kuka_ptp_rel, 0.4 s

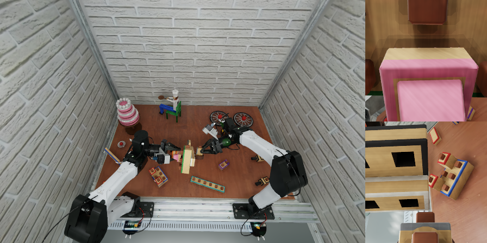R joints 21 94 68 -48 -72 -23, 242 -39 196, -27 92 -30, 67 -5 -74, 31. L joints -18 62 34 19 76 53, 189 72 265, -8 -100 -3, -73 8 -68, 31. Camera -115 67 889, 62 0 -79, 1 -100 1

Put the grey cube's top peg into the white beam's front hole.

R: PTP_REL {A1 0.11, A2 -0.13, A3 0.01, A4 0.17, A5 0.03, A6 0.27}
R: GRIP(0.0)
L: PTP_REL {A1 -0.10, A2 -0.03, A3 0.01, A4 -0.66, A5 0.44, A6 0.27}
L: GRIP(0.0)
